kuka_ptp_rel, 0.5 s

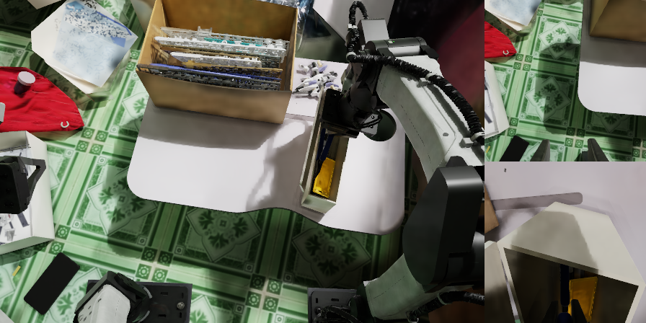R joints 6 105 82 -64 -9 18, 343 -159 94, 2 16 -99, -21 -97 -16, 10. L joints 51 62 74 -79 30 46, 199 329 260, 60 -7 -80, -4 -100 6, 29. Camera 56 -2 729, 32 3 -95, 3 -100 -2

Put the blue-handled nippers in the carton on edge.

R: PTP_REL {A1 0.04, A2 -0.14, A3 -0.53, A4 -0.13, A5 0.07, A6 -0.05}
R: GRIP(0.4)
L: GRIP(30.3)
